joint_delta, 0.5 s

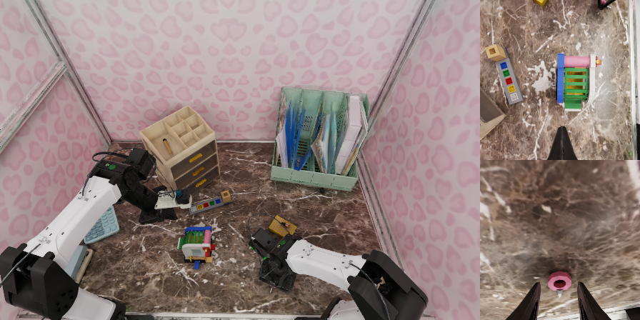R joints 48 81 37 -45 -3 72, 130 -151 25, -3 5 -100, -42 -91 -3, 43. L joints -15 87 80 -76 28 73, 257 153 206, -2 -48 -88, -100 1 1, 0. Camera -103 -57 912, 63 2 -77, 1 -100 -1

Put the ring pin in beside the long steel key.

R507513483531504499500
